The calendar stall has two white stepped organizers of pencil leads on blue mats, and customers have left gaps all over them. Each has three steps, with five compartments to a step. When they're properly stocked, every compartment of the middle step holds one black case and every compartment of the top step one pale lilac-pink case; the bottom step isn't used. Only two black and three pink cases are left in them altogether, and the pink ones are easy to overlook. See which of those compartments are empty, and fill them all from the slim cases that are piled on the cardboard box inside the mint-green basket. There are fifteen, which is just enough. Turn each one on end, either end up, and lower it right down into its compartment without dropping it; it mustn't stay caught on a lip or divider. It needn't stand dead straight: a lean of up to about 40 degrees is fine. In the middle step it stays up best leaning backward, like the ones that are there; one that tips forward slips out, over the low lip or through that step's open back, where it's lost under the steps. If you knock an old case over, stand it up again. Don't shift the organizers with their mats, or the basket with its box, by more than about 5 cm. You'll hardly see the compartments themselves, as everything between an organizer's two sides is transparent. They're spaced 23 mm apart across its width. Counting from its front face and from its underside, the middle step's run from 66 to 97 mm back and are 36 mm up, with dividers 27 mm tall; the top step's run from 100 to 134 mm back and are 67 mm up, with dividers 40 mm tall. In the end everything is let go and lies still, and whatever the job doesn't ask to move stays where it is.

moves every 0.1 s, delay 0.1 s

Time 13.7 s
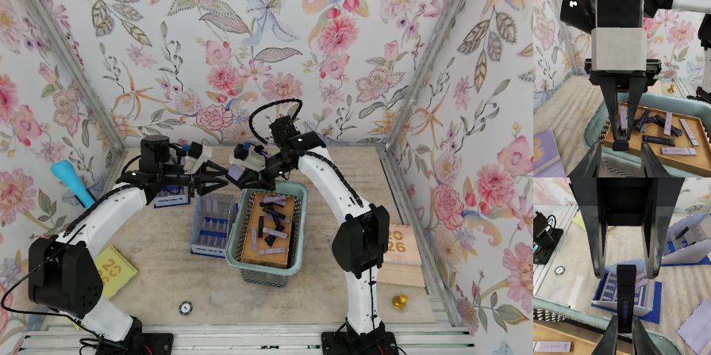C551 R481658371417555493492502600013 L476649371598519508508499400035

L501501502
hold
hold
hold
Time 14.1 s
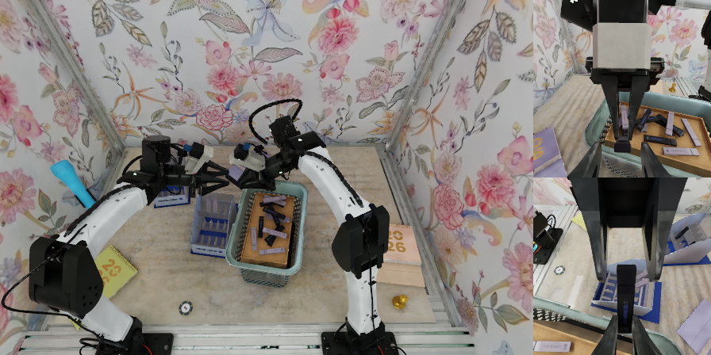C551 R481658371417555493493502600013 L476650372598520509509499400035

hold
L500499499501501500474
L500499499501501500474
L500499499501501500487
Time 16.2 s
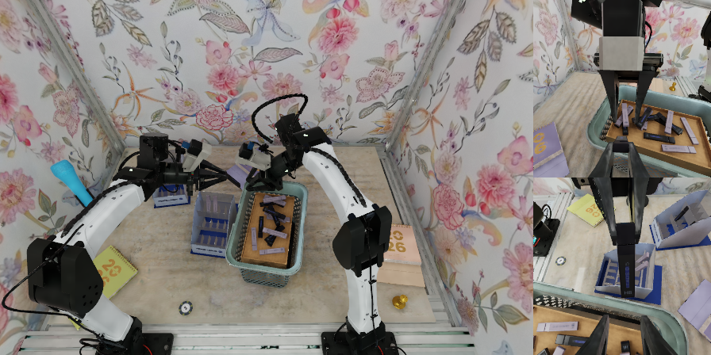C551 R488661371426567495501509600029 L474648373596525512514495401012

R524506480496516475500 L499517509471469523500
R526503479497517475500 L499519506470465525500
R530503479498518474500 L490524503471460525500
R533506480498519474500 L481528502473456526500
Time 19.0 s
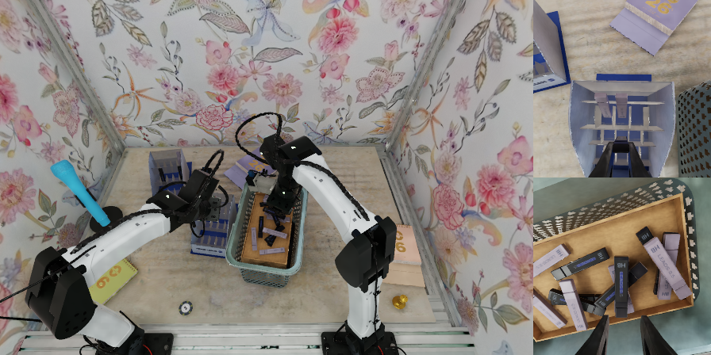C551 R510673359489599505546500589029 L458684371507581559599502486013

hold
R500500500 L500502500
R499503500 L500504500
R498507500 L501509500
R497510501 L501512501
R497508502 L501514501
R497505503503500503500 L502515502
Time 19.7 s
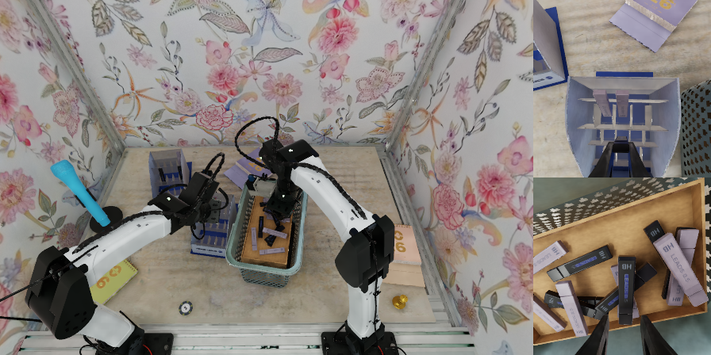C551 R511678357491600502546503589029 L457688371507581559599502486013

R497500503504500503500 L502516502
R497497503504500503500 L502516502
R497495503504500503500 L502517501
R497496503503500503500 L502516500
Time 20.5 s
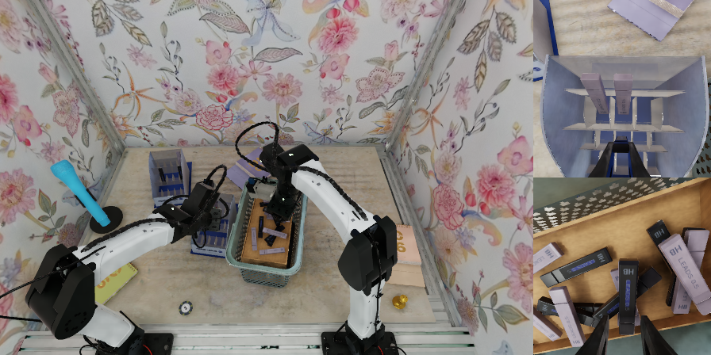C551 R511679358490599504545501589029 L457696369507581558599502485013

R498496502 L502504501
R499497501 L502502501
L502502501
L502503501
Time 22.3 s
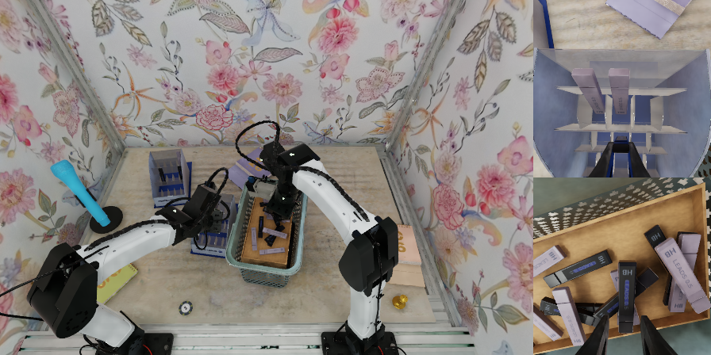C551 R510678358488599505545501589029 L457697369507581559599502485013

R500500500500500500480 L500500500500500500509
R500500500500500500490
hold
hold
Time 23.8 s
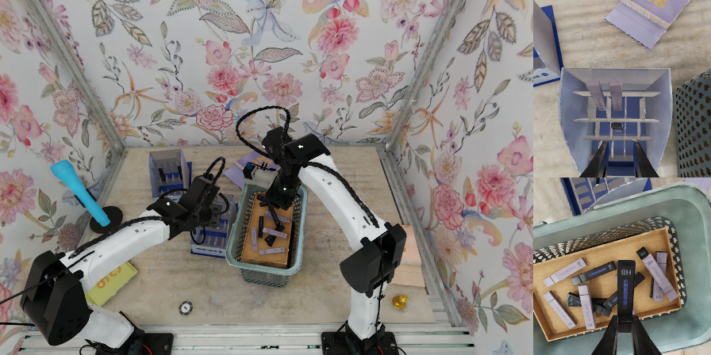C551 R504665360471595512542502591012 L460682368513580559598499481022

R456500520501483531500 L522479497492535486513
R455503520502481532500 L526478499497542482507
R455505519502479533500 L532473501501546478500
R458503519504479533500 L532465501508549475500
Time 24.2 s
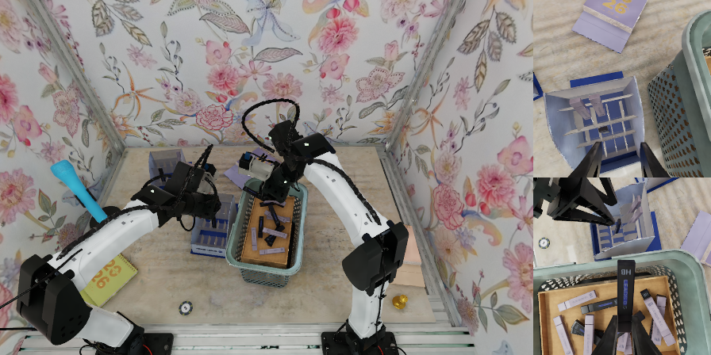C551 R494661365442581508526509596013 L463678369539580546587484454034

R461500519506478534500 L531455502515550473500
R467496517508478534500 L525444501522549470500
R472494515509479533500 L520436499527548469500
R479496511507482527500 L511432496532546467500
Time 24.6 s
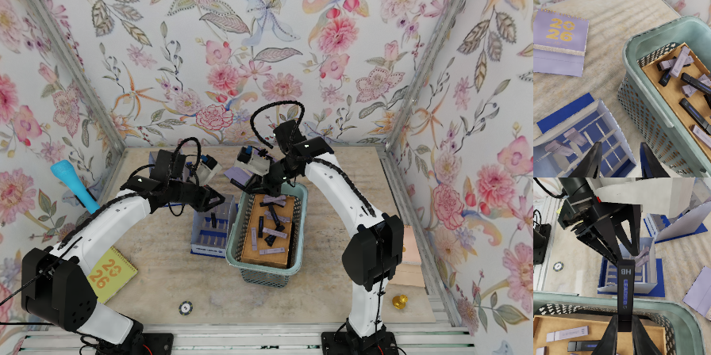C551 R485658369419559501506507600013 L468670372572562532557474422034

R485499508506485521500 L505429492536544467500
R490504505503490514500 L505437489534538470500
R493509503501494508500 L508444487531532474500
R496513503499496504500 L518459488523524480500
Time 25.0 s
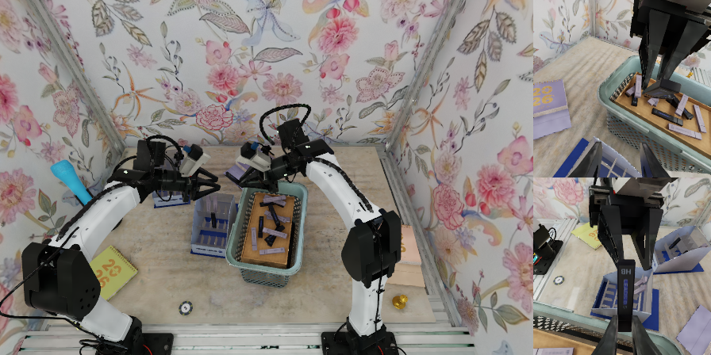C551 R482655370411545495495500600013 L468656373592534518523487404034

R497513504498497502500 L524471491516516486500
R498514503497498501500 L523481493511511491500
R498514504497498501500 L520489492505508493500
R499513504 L511493494502506495500
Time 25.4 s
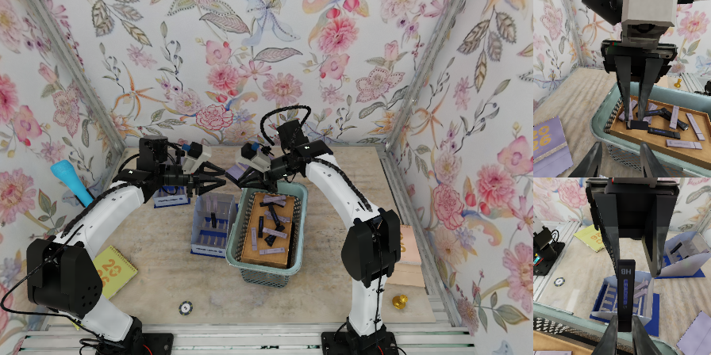C551 R481655371410543493493500600013 L475651373596523512513499401034

R500511503 L504495495500504496500
R500506501 L502494495500504497500
R500502500 L502495494500504497500
L501495494500504497500
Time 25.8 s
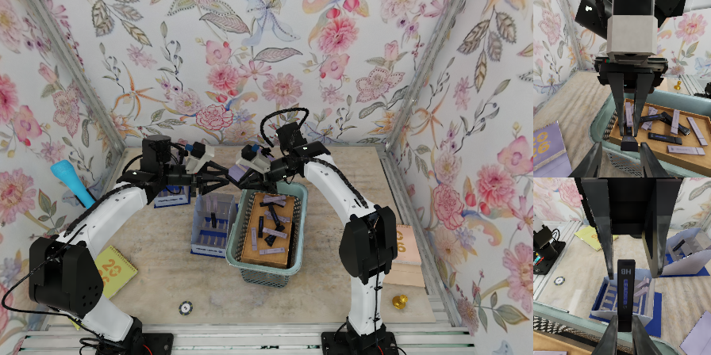C551 R481658371410543492492501600013 L476650373597522512513500401034

L501496494500504497500
L501497494500504498500
L501498495500503498500
L500498497
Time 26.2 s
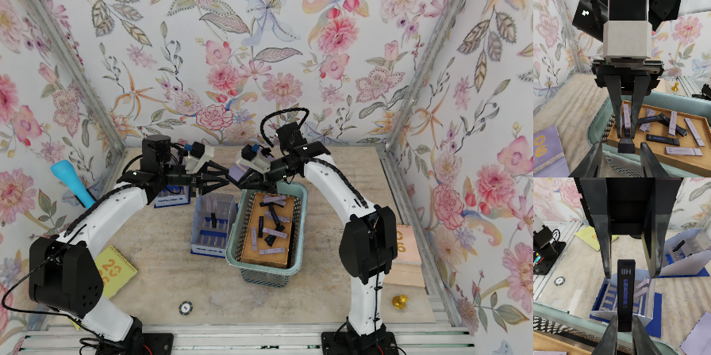C551 R481658371410543492492501600013 L476650372597520510510500401034

L500499498
hold
hold
hold
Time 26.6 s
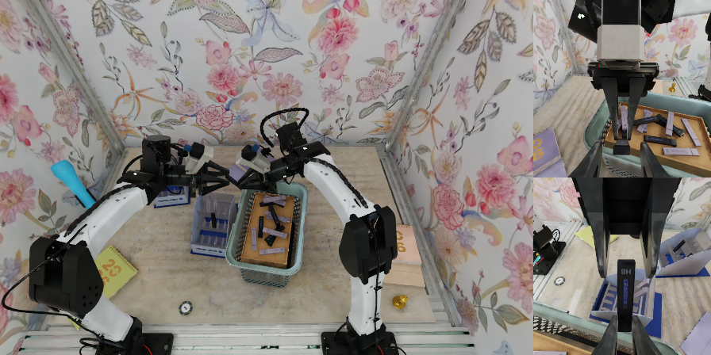C551 R481658371410543492492502600013 L476649372598520508509500400034

L500500500500500500475
L500499500500500500475
L500499500500500500488
hold
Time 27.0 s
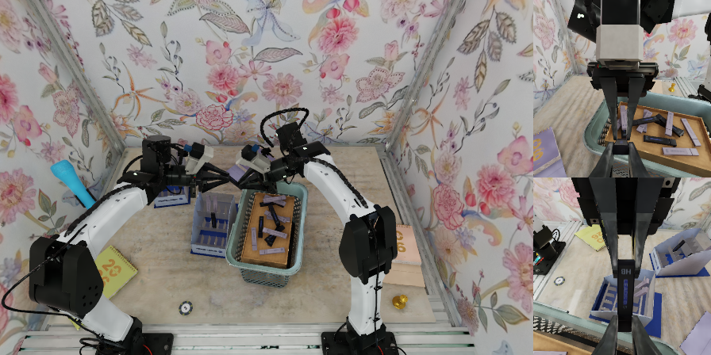C551 R481658372410543492492501600013 L476650371598519508509499400012

hold
hold
R500500499500501500522
R500500499500501500522
R500500499500500500514
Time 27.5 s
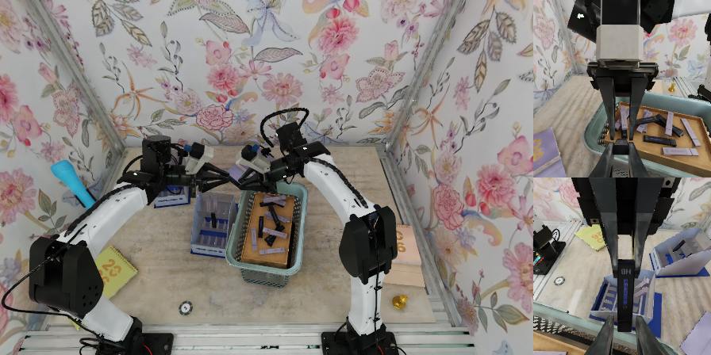C551 R481659371410543492492502600033 L476649371598519508509499400012

R500498500
R500497500
R500497500
R504495500
R509493500
R515494497499502496500 L495499500
R519494495498503493500 L490498500500499501500
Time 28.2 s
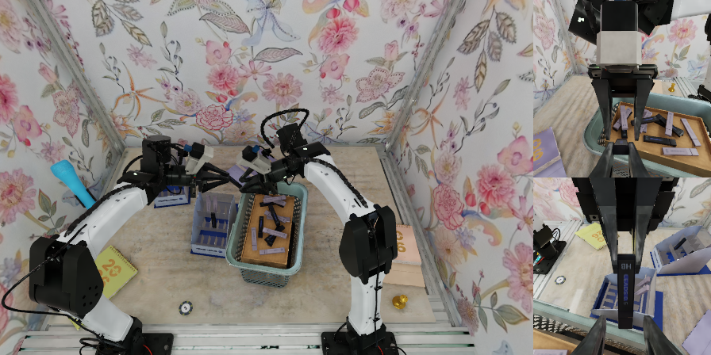C551 R483659372410544492493503600034 L476650371598520508509499400013

R516500486497505486494 L487499502495495505500
R513505480496507480494 L485499505491491508500
R514509474495508475500 L490503510485482514500
R514509469495509473500 L496512513479474520500
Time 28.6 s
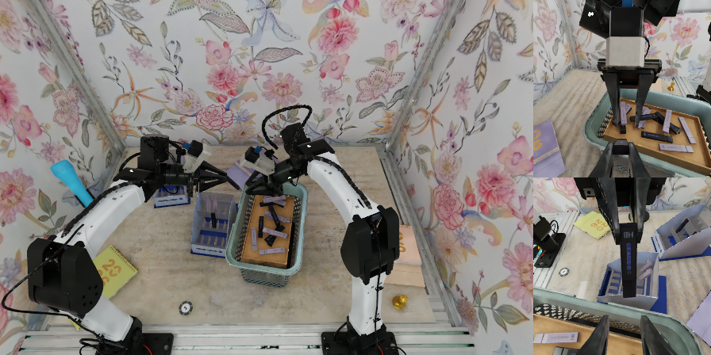C551 R487662368417556493499510599028 L474649373596526512515492401013

R517509468496510471500 L496523513474466525500
R522509470497511470500 L495528510473462528500
R527510471498512470500 L484534508474457529500
R531511471498512469500 L474537507477452530500
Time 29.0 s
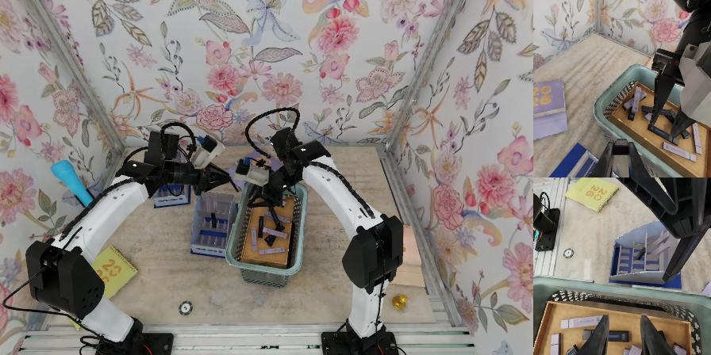C551 R490665359435576496509513599028 L476656375580553529546477414013

R536509471500512469500 L463536505482449530500
R539509471500512468500 L456529502488448530500
R543507472502512468500 L449515500496447529500
R546504473503511468500 L445505499502447528500
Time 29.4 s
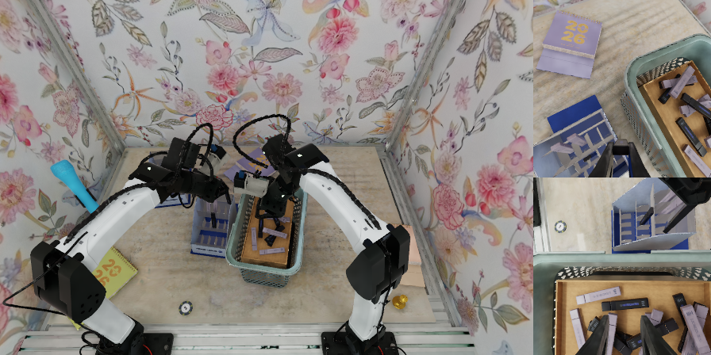C551 R497668352457590501521509597028 L469669374543579544583484447013

R547503475504510469500 L444499498508452525500
R547502477504509470500 L445496498512456523500
R540509482501507474500 L452506500512467517500
R533516486498505477500 L459520500509476513500
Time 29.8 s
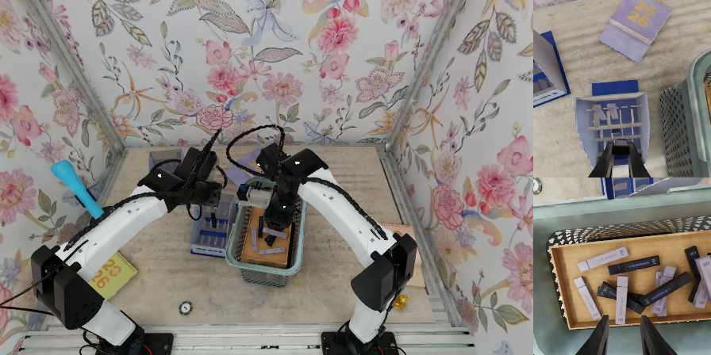C551 R507669345482598506529500596028 L458671373506581558598505482013

R524517491497504482500 L467530502507485509500
R516516493496502486500 L476529506507490505500
R511512495497501490500 L481521509508494502500
R509511496497500492500 L483514511509495500500
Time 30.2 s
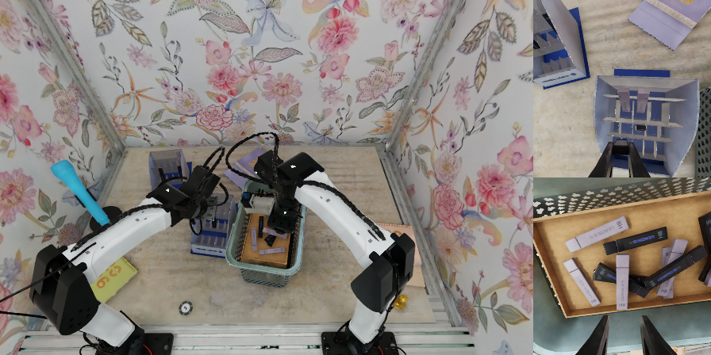C551 R510672344492600504532498595028 L452685371494582556599513491013

R508508496498500493500 L485505512509496500500
R507506496498500494500 L487501510508497500500
R507505496498500494500 L491495509507498501500
R507505496498499494500 L491493506506498501500
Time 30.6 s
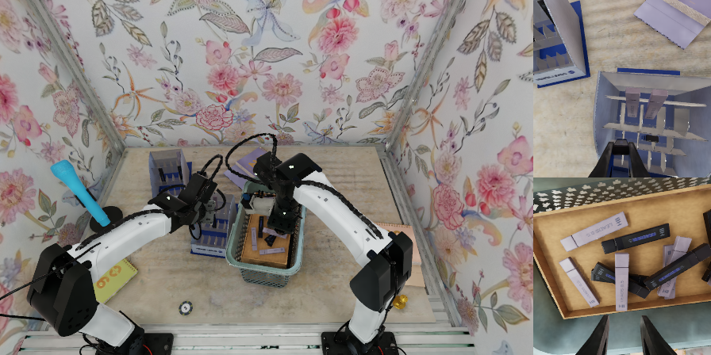C551 R511673344494600504532498595028 L450690372495581559599512493013

R506505496499499495500 L491492505505498502500
R504503497499500497500 L491493503504498502500
R503501498 L490494503504498502500
L490494502504498502500
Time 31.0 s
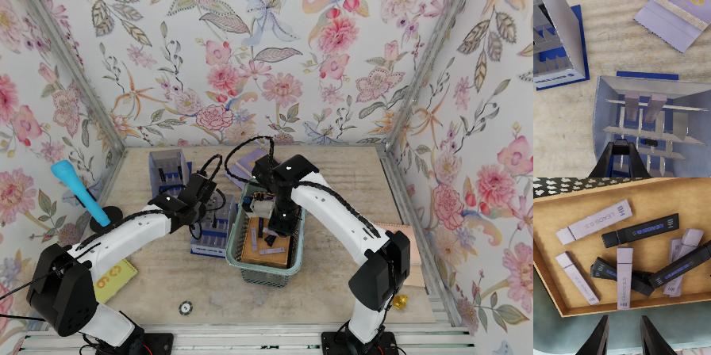C551 R512674343498600502532498595028 L450689373495580560599511494013

L491494502503498502500
L494496502502499502500
L497498502
hold
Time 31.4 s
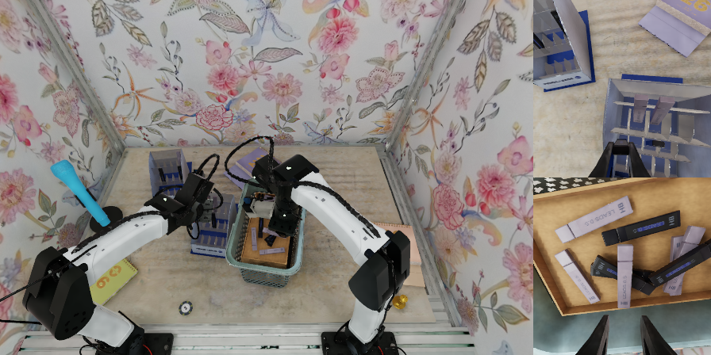C551 R513674343499600502532498595028 L448688374493578562599512495013

hold
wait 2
R499501501 L500502500
R499502501500500500500 L500504500
R499507502499499499500 L500508499
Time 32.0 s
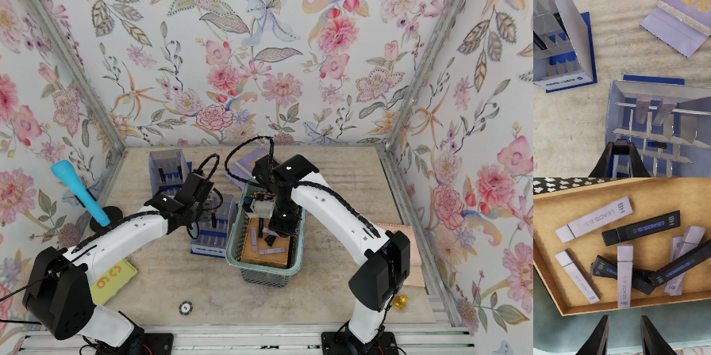C551 R513674343499600502532498595028 L448687374493578562599513495013

R498511502498499499500 L500513498
R498514502497499498500 L500516498
R498515503498499498500 L501516499
R498513503 L501516499
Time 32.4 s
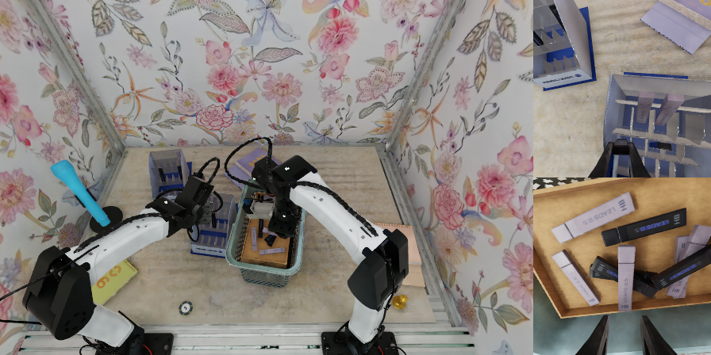C551 R513677343501600500532500595028 L447691373493578562599513495013

R499511502 L502516499
R499508502 L502516498
R499506501 L503515497
R499503502 L503512497
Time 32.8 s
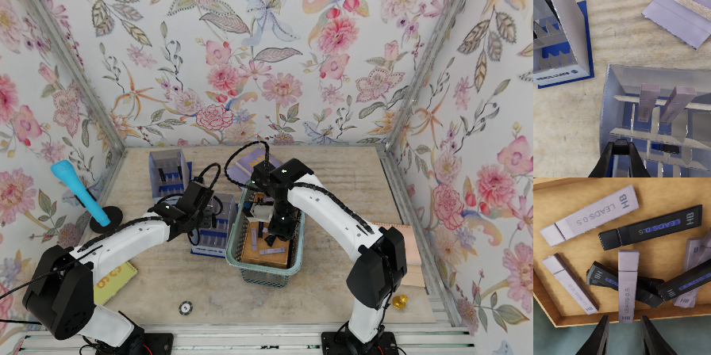C551 R513679342502600499532501595028 L447695372493578562599513495013

R499501502 L503510497
R498499502 L503507498
R499499502 L503506498
R499499502 L502505498
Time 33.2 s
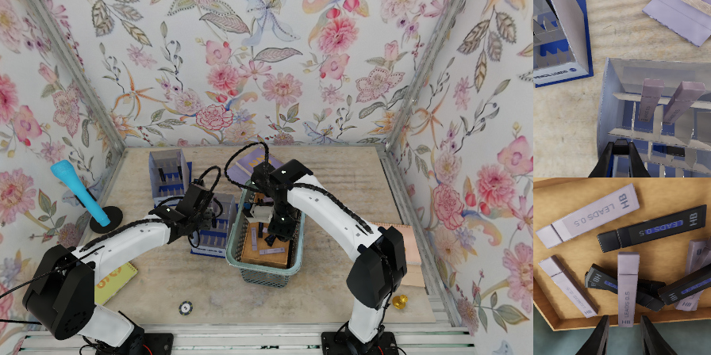C551 R513680343502600499532501595028 L446696372493578563599513496013

L502505498
L502505498
L502505498
R500498500 L502504498
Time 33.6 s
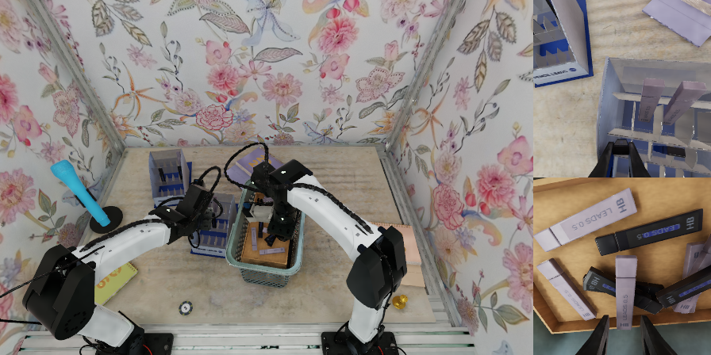C551 R512680343501600499532500595028 L446697372493578563599513496013

R501498499 L502503499
R501498499 L501503500
R500498499 L500502500
hold
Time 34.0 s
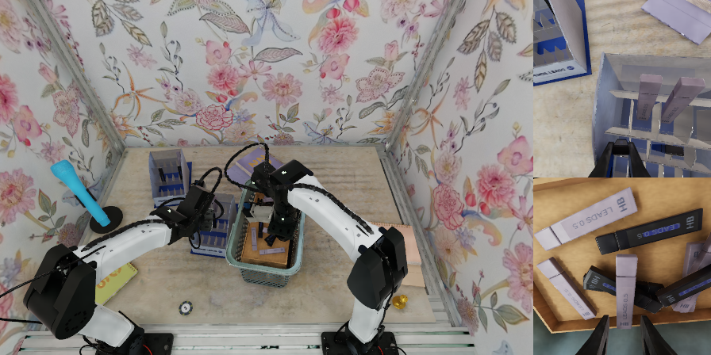C551 R513680343501600500532500595028 L447697372493578562599513496013

hold
hold
R500500500499500500480 L500501500500500500507
R500500500499500500481 L500500500500500500507
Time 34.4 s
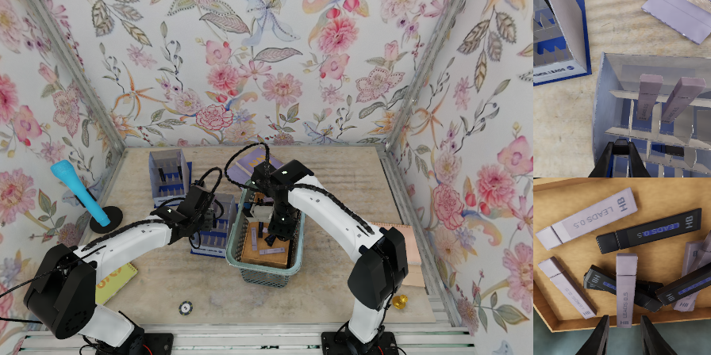C551 R513680343501600500531500595018 L447697372493578562599513496014

R500499500500500500491 L500501500500500500505
hold
hold
hold
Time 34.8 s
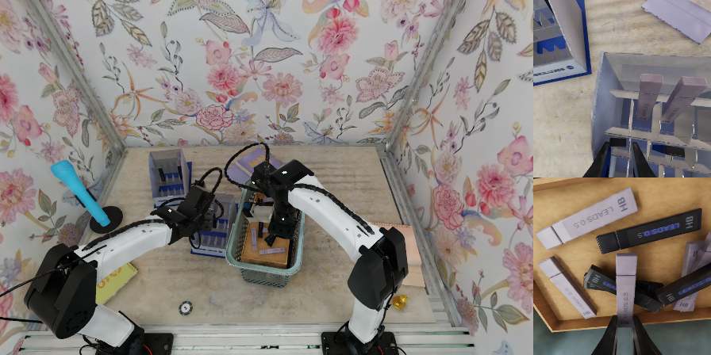C551 R513680343501600500531500595013 L447698372493578562599513496018

R500497500 L500498499
R500494500 L500496498
R499482501503500503500 L500487496
R498472502505500505500 L500479494
R495463503508500510505 L503462490500501500500
R493457503510499514500 L507443488501502498500
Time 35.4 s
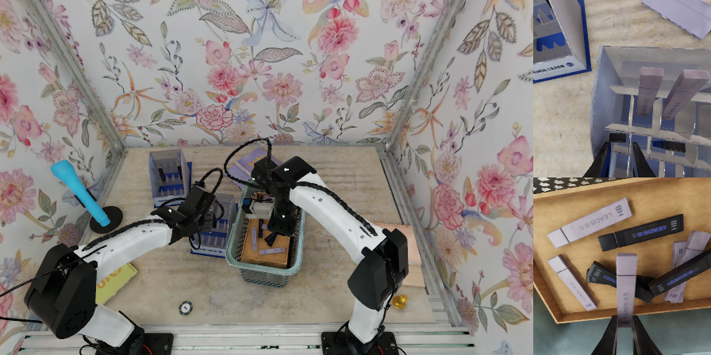C551 R512674344497600505531497595013 L447697370492580560599514495018

R481467508507496520500 L515442490499509493516
R469478514502493525500 L519453491494516490516
R459492524497490528500 L526474493490528487508
R450499533496488531500 L532486497489538484500
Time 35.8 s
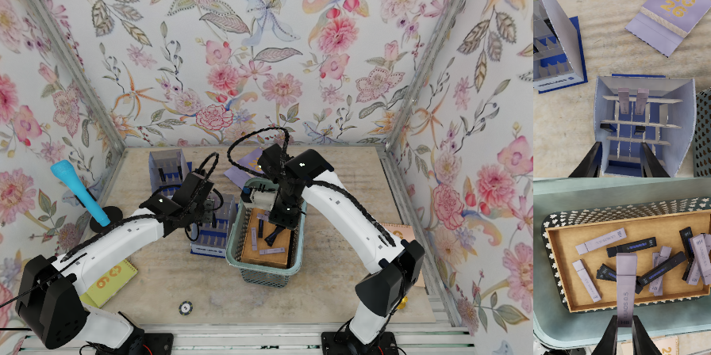C551 R507664346477597509528497596013 L454681370506580560599505484034

R445501538497485534500 L536485500493544480500
R445500539498484535500 L542478502498548477500
R449492540501483537500 L543466502506551474500
R452486541504482539500 L542454502513552471500
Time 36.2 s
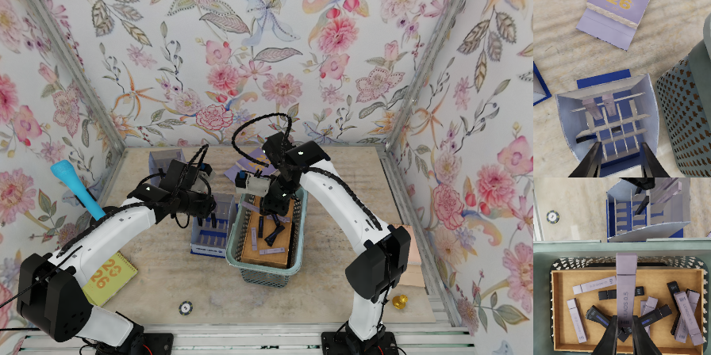C551 R495666357450587501516508598013 L460680372540580545585485450034

R458483539506482538500 L535443500520551468500
R464482537507482537500 L530436498525551467500
R471483530507485531500 L521430494531549466500
R478485523507488526500 L514426491535548465500
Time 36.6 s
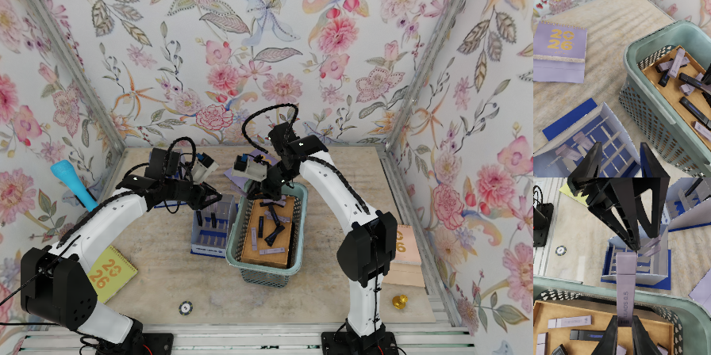C551 R486663368426568496500506600013 L466668374576558531552476418034

R484488514505491518500 L512432487534541468500
R489491509503494513500 L512438486532536471500
R492496507501496508500 L520455486524526479500
R494500507500498506500 L526468490518518485500
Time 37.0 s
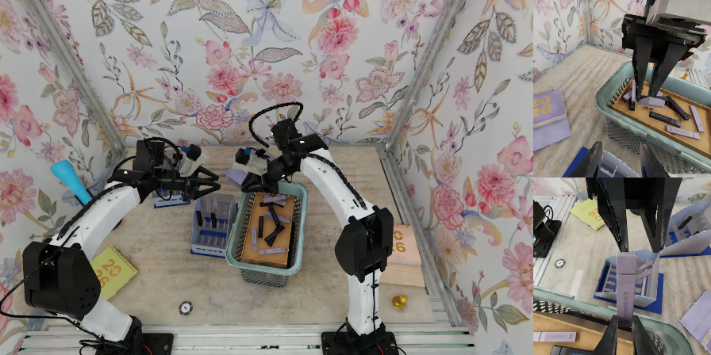C551 R483660369419559494493502600013 L469655373594530516519490402034

R495501507500498505500 L524477493512512490500
R495502507500499505500 L522485493507509493500
R496503507499499504500 L513492494503506495500
R497502505 L506494495501505496500
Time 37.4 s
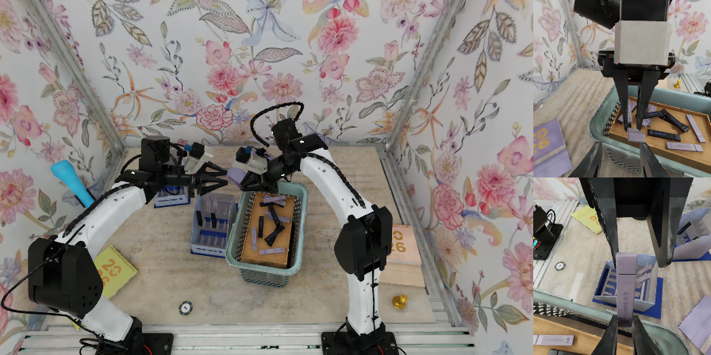C551 R483659371417556493493501600013 L475651373596523512513499401034

R497503501 L505493493501505496500
L503494494501504497500
R500497498 L502494493501504497500
R500497498 L502495493500505497500
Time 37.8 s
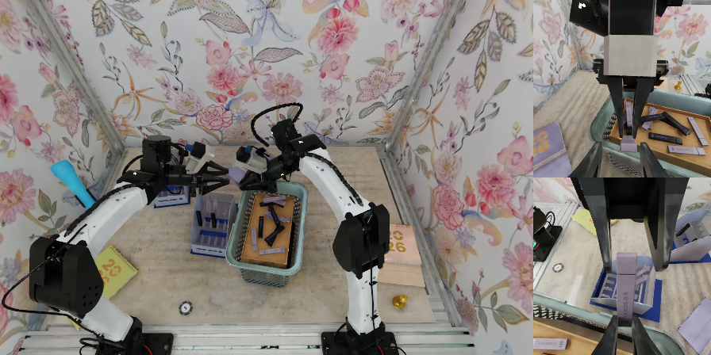C551 R482661372417555492492502600013 L476651373597522512513500401034

R501498498 L502495493500504498500
R501498498 L502496495500503498500
R501498498 L501497497
R501498498 L500497498
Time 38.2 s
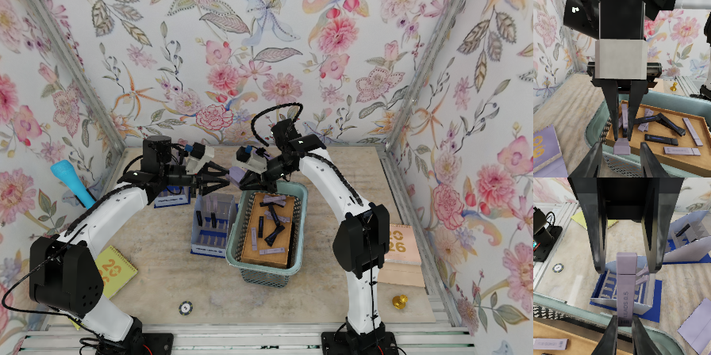C551 R482661372417555492492502600013 L476650372598520509509499400034

R501498499
R501498499
R501498498
R501498498 L499500500501500500475
